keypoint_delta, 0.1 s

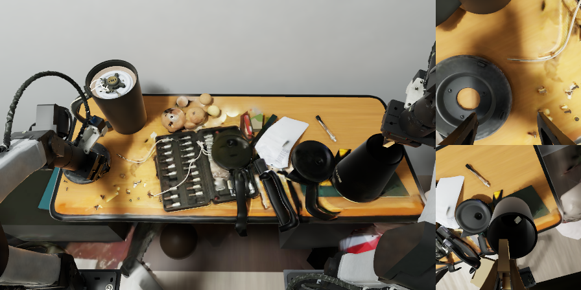R 364 572 344, 8 97 24, 92 2 -38, 11. L -324 769 378, 18 94 30, 90 -3 -43, 66. Camera 826, 0 87 49, 100 0 0

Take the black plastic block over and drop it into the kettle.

R502503500510502492497501497 L496499503499502504489498504
